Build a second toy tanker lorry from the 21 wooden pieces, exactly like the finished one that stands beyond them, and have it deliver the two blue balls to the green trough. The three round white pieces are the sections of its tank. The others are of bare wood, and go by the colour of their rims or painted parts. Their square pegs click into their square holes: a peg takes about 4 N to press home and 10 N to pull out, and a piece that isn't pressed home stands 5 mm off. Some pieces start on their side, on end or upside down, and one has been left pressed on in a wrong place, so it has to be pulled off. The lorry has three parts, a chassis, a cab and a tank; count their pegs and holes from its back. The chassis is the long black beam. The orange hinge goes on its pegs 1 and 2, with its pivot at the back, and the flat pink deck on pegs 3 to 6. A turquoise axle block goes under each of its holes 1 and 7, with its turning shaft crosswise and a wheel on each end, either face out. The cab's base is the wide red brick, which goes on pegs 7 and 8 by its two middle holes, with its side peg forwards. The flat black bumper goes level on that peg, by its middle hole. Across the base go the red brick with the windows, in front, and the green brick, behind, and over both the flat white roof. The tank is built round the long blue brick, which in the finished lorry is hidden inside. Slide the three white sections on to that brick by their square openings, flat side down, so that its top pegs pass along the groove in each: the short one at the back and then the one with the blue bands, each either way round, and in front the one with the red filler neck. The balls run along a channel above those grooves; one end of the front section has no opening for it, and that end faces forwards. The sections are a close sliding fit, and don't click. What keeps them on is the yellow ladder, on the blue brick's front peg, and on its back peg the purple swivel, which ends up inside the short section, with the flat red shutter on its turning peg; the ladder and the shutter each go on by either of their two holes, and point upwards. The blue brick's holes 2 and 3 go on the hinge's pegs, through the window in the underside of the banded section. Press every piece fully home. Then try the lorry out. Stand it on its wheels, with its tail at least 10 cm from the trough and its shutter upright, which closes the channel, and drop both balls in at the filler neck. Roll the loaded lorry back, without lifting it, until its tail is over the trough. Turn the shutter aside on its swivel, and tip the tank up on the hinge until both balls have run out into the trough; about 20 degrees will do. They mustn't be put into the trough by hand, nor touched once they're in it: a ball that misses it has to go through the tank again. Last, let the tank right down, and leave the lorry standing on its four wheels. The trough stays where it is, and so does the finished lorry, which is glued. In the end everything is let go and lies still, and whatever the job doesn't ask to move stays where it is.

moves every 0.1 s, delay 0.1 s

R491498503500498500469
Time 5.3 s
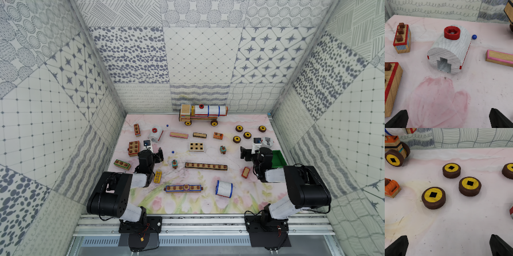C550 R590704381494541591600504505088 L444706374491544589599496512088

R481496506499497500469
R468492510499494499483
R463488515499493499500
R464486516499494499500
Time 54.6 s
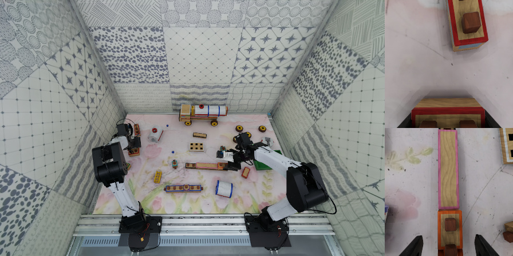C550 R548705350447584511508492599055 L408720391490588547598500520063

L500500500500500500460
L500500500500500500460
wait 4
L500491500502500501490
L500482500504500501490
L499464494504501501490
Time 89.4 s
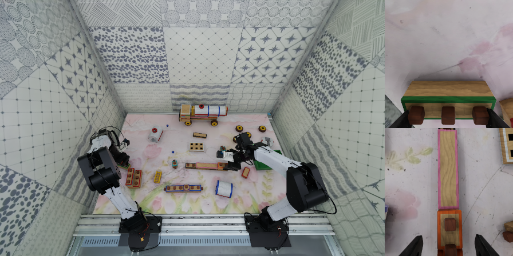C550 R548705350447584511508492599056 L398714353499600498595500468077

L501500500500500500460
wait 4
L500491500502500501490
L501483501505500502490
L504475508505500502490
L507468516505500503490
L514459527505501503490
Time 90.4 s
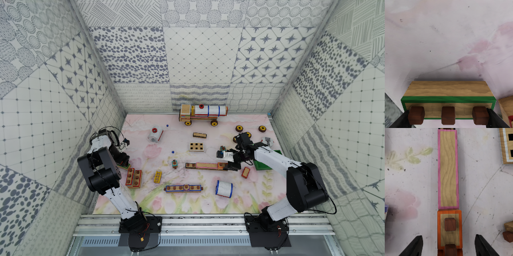C550 R548705350447584511508492599056 L398713353499600498595501468077

L521454535505501503490
L531455528503500502490
L537461517
L536471501497500499490
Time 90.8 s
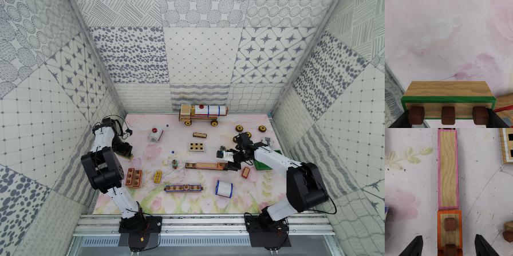C550 R548705350447584511508492599056 L404700364496600505594505466077

L531475494497502500490
L522480490498508501490
L517479491500513502490
L513477491502517502490
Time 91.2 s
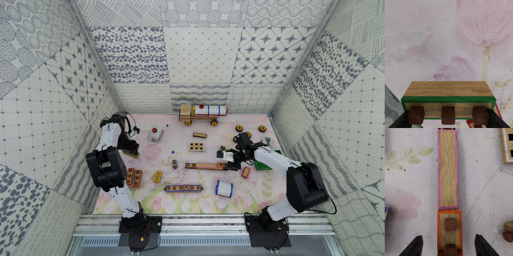C550 R548705350447584511508492599056 L414697363499600499592501461077

L514478491503521502490
L514481488502523502490
L515484487501523502490
L515486485501524502490
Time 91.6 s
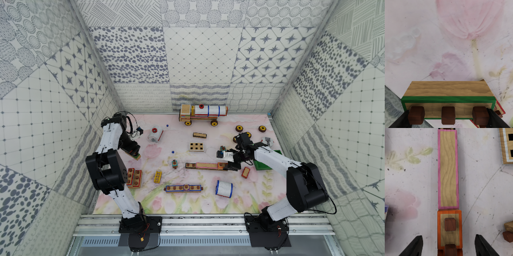C550 R548705350447584511508492599056 L417694361499600500584501446077

L514486485501524502490
L513487483502524502490
L512487483502524502490
L512488482502524502490
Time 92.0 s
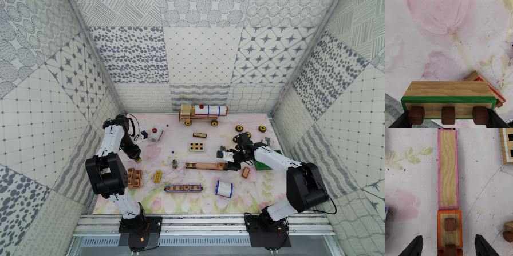C550 R548705350447584511508492599056 L421693356499600498570500428077

L512489483502525502490
L511491481502525501490
L510493479502525501490
L509494478502524501490
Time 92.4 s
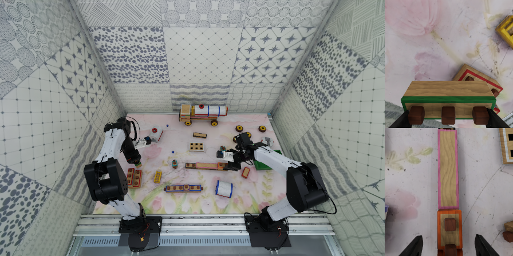C550 R548705350447584511508492599056 L424693350499600497552498415077

L509495478503524501490
L508497478503524501490
L506499477503524501490
L504502476503524501490
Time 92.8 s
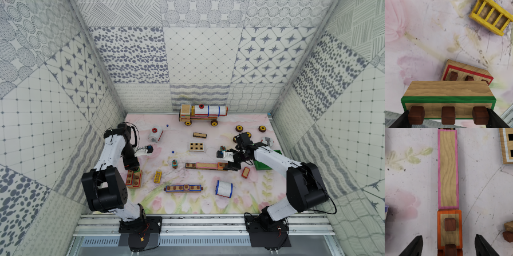C550 R548705350447584511508492599056 L426694343499600496536497407077

L503503477503522501490
L502502482503518501490
L500503488504515501490
L498504493504512501490
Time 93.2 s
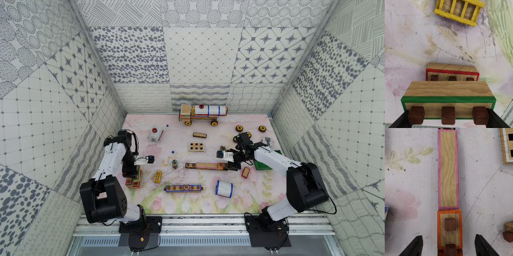C550 R548705350447584511508492599056 L427697335499600496516496401077

L499505494504510501490
L499502497504507501490
L499502500504505501490
L499501502504503501490
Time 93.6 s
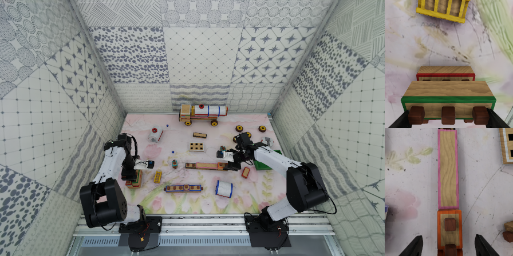C550 R548705350447584511508492599056 L427700333499600496510496401077

L499503502503502501490
L499504501503502501490
L499503501503501501490
L499501501503501501490
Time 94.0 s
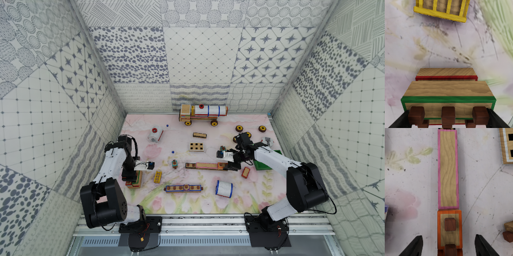C550 R548705350447584511508492599056 L427702333499600497509497400077

L499498502503501501490
L499496502503501501490
L499496501
L499496500
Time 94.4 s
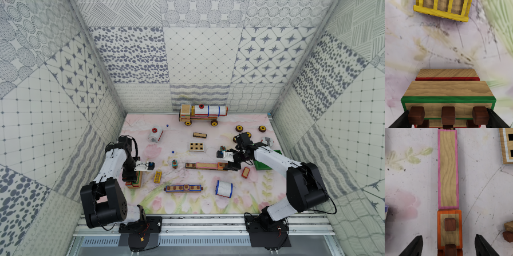C550 R548705350447584511508492599056 L427703333499600498509498400077

L499496500
L500496500
L500497500
hold
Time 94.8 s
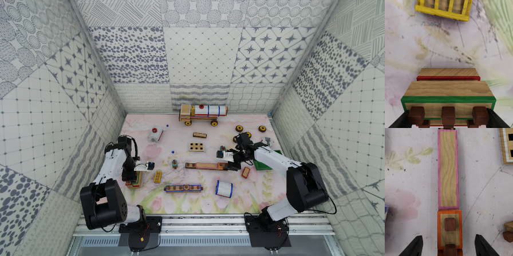C550 R548705350447584511508492599056 L427702333498600500508500400077

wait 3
L497500500
L494500500
L495500500
L497501501
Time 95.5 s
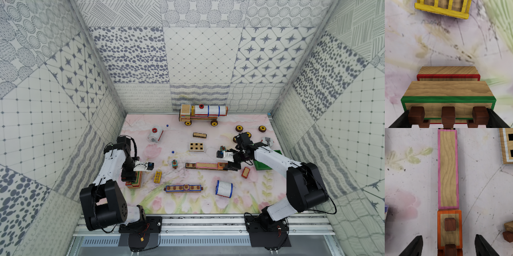C550 R548705350447584511508492599056 L426702333498600500508500400077

hold
L499502501
L499503501499500500490
L500504500
L500504500498500500490
L500505500497500500490
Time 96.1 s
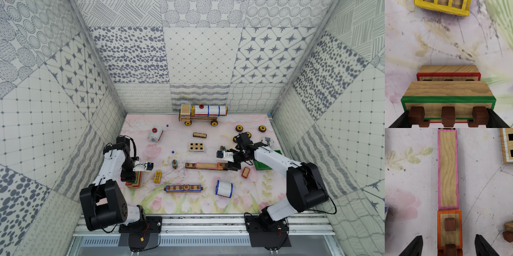C550 R548705350447584511508492599056 L425702333498600500508500400077

L500506500496500499490
L500507500496500499490
L501505500497500499490
L500504500
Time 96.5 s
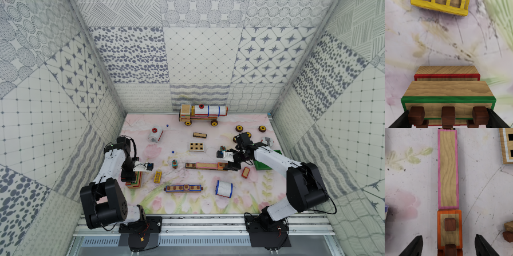C550 R548705350447584511508492599056 L425703333498600498508498400077

L500504500
L501504500
L501504500
L500504500
L500504500
L501503499
L501498499
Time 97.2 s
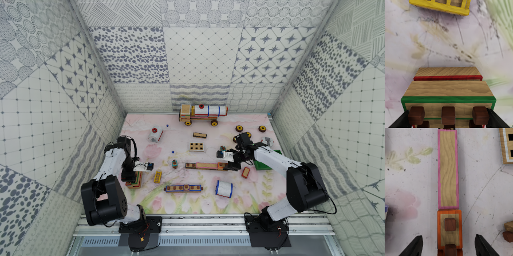C550 R548705350447584511508492599056 L425704333499600496508496400077

L501498499
L501498499
L501498499
L501498499
L501498499
L501498499
L501498499
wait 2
L498506499501499501490
L495513499502499503490
L496513499502500502490
L493516499501500504490
L490520500498499505490
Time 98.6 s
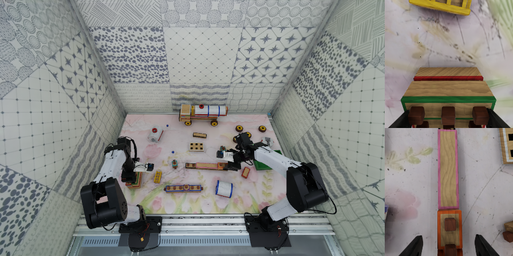C550 R548705350447584511508492599056 L425705333498600499508499400077

L490520500498499504490
L491520500498499504490
L491519499497499504490
L491519499497499504490
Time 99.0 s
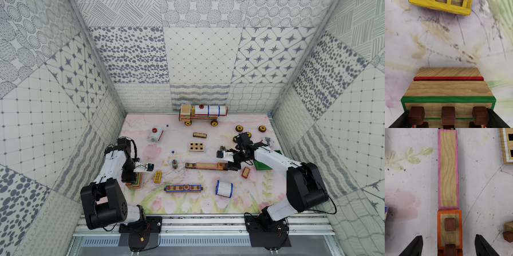C550 R548705350447584511508492599056 L425705333498600499508500400077

L491519499497499504490
L496511499498500501490
L502503499500500499490
L501503499
L500504500
L500505500
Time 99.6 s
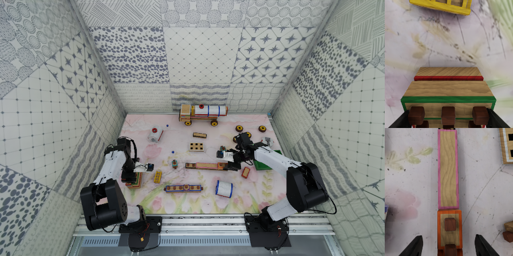C550 R548705350447584511508492599056 L425705333497600500508500400077

L500506500
L500506500
L500505500
L500505500
L500505500
L500505500
L500505500
L500505500
L500505500
L500505500
L498510503
L496514505500500501490
L494520509501499502490
L492524510
L492522510501499503490
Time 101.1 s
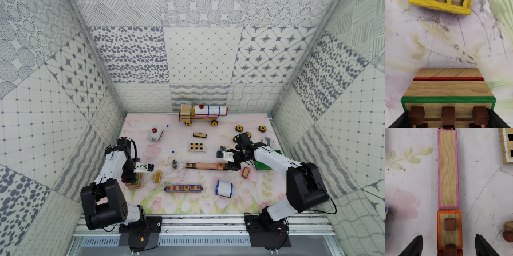C550 R548705350447584511508492599056 L425706333498600500508500400077

L500500500500500500490
L500500500
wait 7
L499500501501500500514
L499500501501500500511
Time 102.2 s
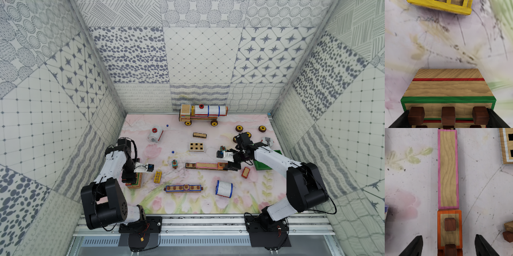C550 R548705350447584511508492599056 L425706333498600500508500400077

L500500501501500500510
L499499502
L499498503
L499498503
L499498503
L499498503
L499498502
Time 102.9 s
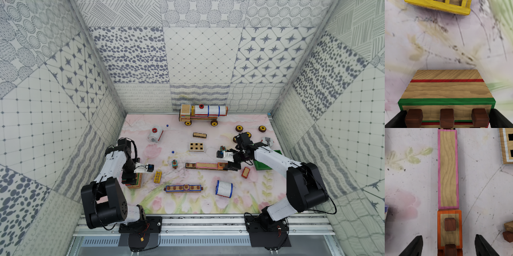C550 R548705350447584511508492599056 L425707333498600499508499400086

L500498501
hold
hold
hold
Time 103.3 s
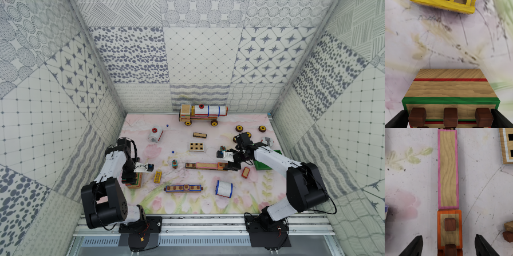C550 R548705350447584511508492599056 L425706333498600500508501400086

hold
hold
hold
hold
R495494507500500501526 L500495500502500501500
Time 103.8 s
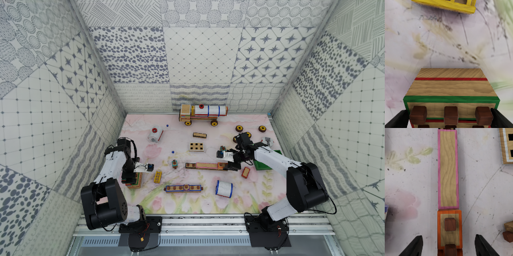C550 R548705350447584511508492599056 L425706334497600501508501400086

R490489513500499501526 L500490501504500501500
R484480523500499500514 L500487501506500502500
R481476529 L499487501506500502500
R480476527497499500500 L499488502506500502500
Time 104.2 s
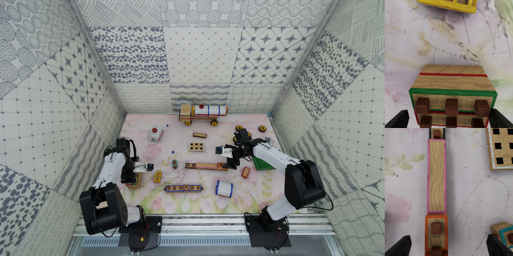C550 R544699358446583513508489599081 L425702334496600507508507401086

R480480526495499499500 L499494501503500501500
R481484525494499498500 L500497501
R479485525493499498500
R485491516493500498500
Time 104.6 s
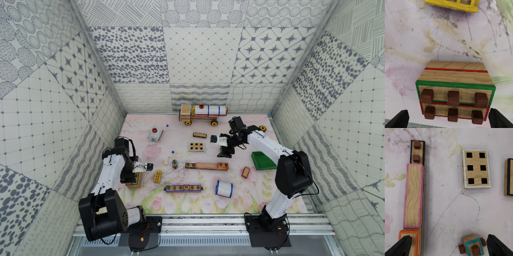C550 R538691370446583512506489599081 L425701334495599510508510401086

R483496516493500498500
R481502519493499497500
R475503526493499497500 L499500502
R481505519494499498500 L499500502
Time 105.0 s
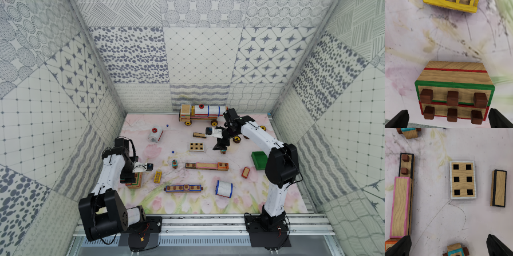C550 R532688378446584510505491600081 L425701334495599509508510401086

R483516513494500497500
R483525511493500497500
R477532516494499497500
R482527512495499498500
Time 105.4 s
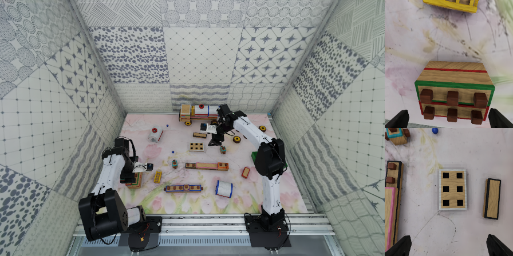C550 R526692385447584507503494600081 L425701334495599509508510401086

R487529505496500498500
R491527502497500498500
R490527503 L500499502
R489532503 L500499502
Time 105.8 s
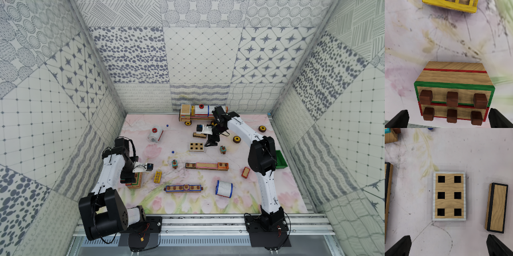C550 R522699387448585503502497600081 L425701334495599509508509401086

R490530502
R493523501
R495521500
R496520500
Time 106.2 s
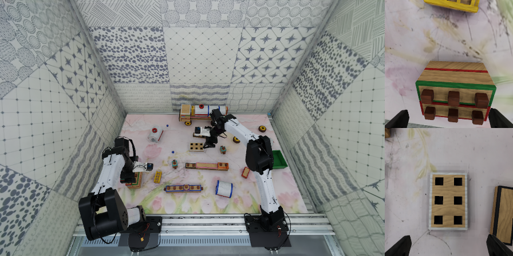C550 R520705388448585503501497600081 L425701334495599509508510401086

R496522498
R496523498498500498500
R496523498497500498500
R496523498497500498500
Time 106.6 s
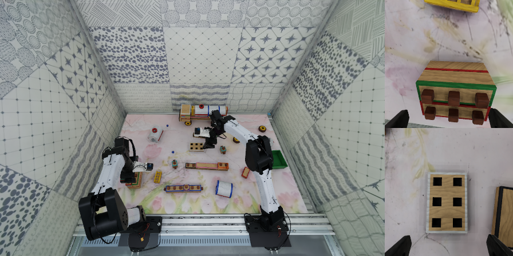C550 R520707388448585503501497600081 L425701334495599509508510401086

R496520497498501498500
R496516497
R497513497
R497509498
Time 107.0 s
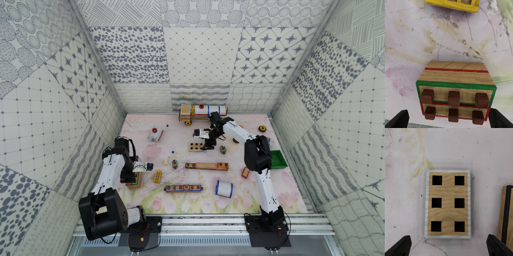C550 R519711388448585502501498600081 L425701334495599509508510401086

R498508499
R498508498
R499508498
R499508498
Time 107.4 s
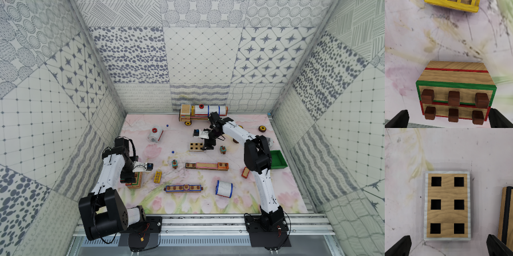C550 R519711388448586503502498600081 L425701334495599509508510401086

R500506499
R501505499
R501502499
hold
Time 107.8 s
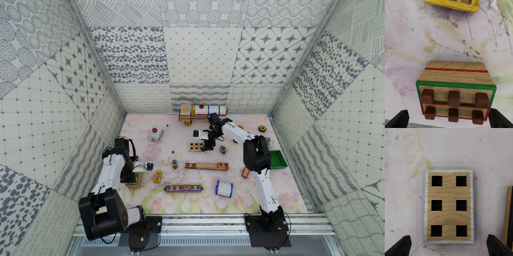C550 R519713387449586502502499600081 L425701334495599509508510401086

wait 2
R498505501
R497510501
R497513501
R497513500
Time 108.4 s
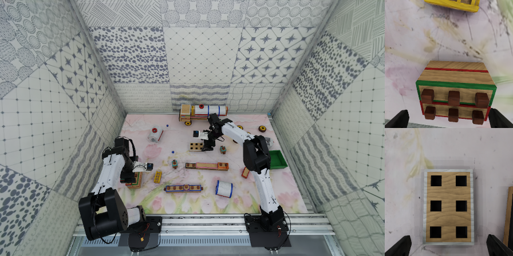C550 R518714388449586502502499600081 L425701334495599509508510401086

R497511500
R496508501
R496508501
R496509501
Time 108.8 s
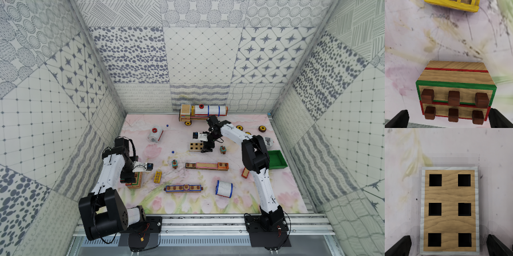C550 R518718388449586502502499600081 L425701334495599509508510401086

R497509500
R498506500
R499503501
hold
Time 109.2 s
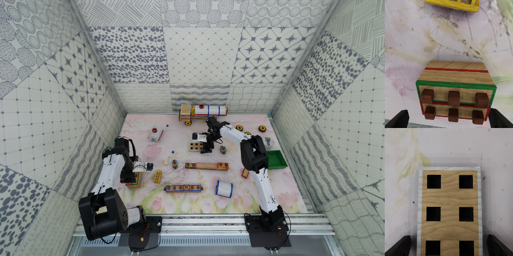C550 R517720387449586502502499600081 L425701334495599509508510401086

hold
R500501500
R499501500
R499501500
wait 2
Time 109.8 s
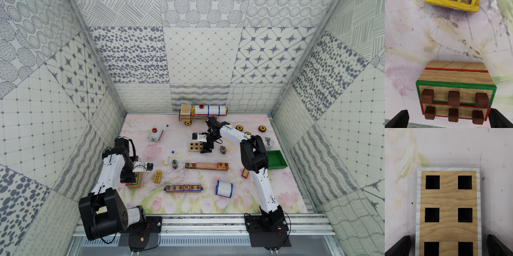C550 R517720388449586502502499600081 L425701334495599509508510401086

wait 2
R500500500500500500460
R500500500500499500460
R500500500500500500460
R500500500499500500460
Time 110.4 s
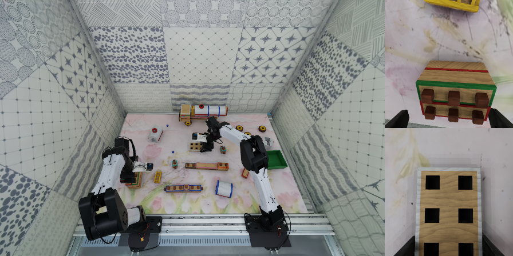C550 R517720388449586502502499600063 L425701334495599509508510401086

R500500500499499500460
hold
hold
hold
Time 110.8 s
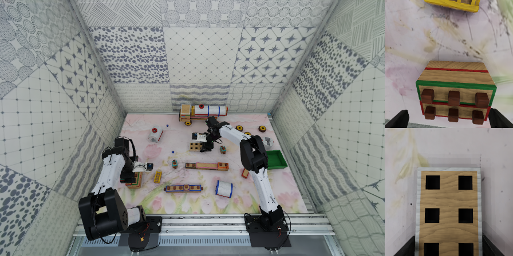C550 R516720388449586502502499600063 L425701334495599509508510401086

hold
hold
hold
hold
